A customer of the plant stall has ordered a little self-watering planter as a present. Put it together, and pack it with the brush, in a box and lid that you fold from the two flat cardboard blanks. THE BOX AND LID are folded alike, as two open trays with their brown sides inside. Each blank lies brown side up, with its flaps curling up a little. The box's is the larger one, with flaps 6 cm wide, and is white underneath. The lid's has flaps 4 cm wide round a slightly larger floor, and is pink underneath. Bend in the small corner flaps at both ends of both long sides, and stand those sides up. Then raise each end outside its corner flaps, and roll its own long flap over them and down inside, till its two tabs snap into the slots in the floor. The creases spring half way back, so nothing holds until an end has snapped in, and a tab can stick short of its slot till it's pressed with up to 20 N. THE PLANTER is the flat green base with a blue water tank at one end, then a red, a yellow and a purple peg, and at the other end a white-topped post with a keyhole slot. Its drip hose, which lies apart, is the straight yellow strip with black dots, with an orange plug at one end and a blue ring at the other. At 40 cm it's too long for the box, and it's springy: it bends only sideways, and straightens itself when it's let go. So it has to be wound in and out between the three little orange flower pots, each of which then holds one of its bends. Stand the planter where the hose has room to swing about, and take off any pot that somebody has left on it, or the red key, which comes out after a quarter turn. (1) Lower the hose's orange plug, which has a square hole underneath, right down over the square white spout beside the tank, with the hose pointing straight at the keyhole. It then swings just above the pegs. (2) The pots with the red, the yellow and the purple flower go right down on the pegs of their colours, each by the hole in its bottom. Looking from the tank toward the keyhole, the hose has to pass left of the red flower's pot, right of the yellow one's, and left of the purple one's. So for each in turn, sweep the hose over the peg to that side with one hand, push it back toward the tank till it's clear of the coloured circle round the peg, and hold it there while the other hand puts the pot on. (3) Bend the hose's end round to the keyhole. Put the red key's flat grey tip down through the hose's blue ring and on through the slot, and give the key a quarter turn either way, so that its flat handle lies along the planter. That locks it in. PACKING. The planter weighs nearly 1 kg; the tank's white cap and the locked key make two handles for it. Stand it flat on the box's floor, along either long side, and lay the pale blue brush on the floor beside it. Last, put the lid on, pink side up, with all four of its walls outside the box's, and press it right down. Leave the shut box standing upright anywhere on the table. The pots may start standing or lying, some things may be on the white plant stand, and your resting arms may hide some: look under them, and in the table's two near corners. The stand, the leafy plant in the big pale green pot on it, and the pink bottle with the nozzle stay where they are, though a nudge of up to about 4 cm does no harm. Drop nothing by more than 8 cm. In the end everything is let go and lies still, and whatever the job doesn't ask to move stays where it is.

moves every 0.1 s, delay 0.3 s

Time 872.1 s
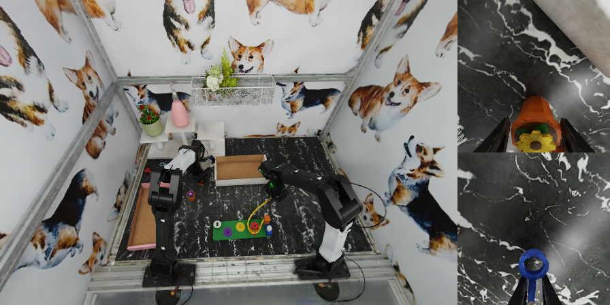C549 R560718366515598512563500423015 L462717390507599507571500429046

L500500500500500500460
hold
hold
L500487500
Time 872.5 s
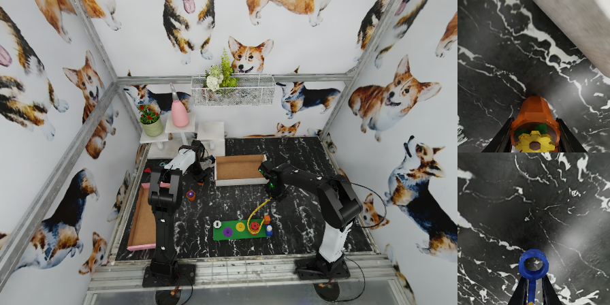C549 R560718366515598512563500423015 L462717390507599507571500429041

L500475500
L509466489500504500490
L518460481501508500490
L531463465502513499490
L538464454503516499490
L541469448503517499490
L542474451503518499490
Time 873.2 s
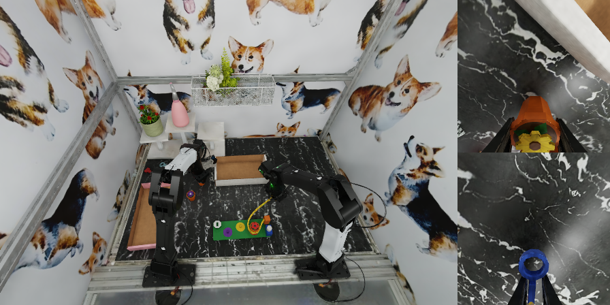C549 R560718366515598512563500423015 L466713386507600504568498426041

L541478453503517498490
L540479454504517498490
L540479454504517497490
L541478455504516497490
